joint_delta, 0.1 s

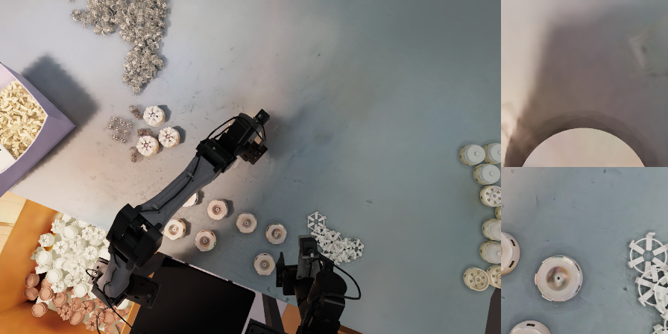R joints 9 68 60 -51 -7 -12, 291 -177 173, 48 22 -85, 40 -92 -1, 83. L joints -19 138 111 -31 2 2, 556 52 19, 48 -21 -85, -39 -92 1, 91. Camera 383 -11 897, 9 4 -99, 36 -93 0

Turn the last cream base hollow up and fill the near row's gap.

R500500500500500500501 L498504478530488486501
